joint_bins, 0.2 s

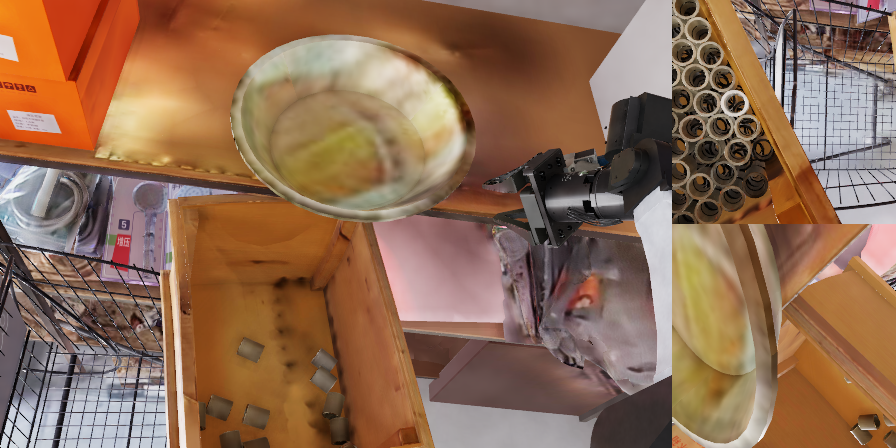R joints -16 102 103 -68 -34 44, 413 -334 137, 47 44 -76, -63 -44 -64, 46. L joints 12 78 97 -85 7 12, 275 347 190, 43 -3 -90, -4 -100 2, 92. Camera 5 15 720, 53 -19 -83, -10 -98 16

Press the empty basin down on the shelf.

128 128 127 129 128 128 126 128 128 128 128 128 128 255
